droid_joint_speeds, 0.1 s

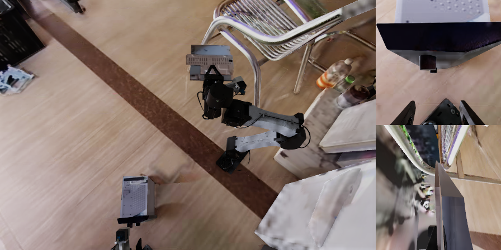R joints 32 51 63 -8 83 86, 239 -389 439, 63 -78 0, 1 0 -100, 8. L joints -84 24 43 -81 -21 -35, 71 244 160, 41 -40 -82, -70 -71 0, 58. Camera -18 32 971, 29 -32 -90, -74 -67 0

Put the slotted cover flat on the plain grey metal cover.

[0.01, 0.05, 0.09, -0.27, 0.04, 0.15, 1.00, 0.00, 0.00, 0.00, 0.00, 0.00, 0.00, 0.38]
